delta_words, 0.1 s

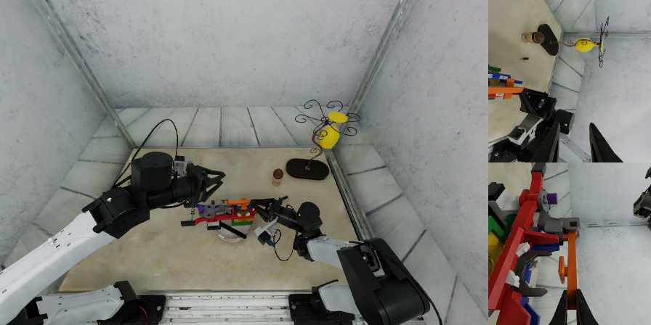R 35 595 332, -91 -3 42, 4 -100 2, 9. L -69 434 319, 75 37 54, 28 -93 24, 26. Camera 792, 0 75 66, 100 0 0

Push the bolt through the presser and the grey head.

R up 2 tipaway 1 close 9 L right 0 tipaway 0 open 1
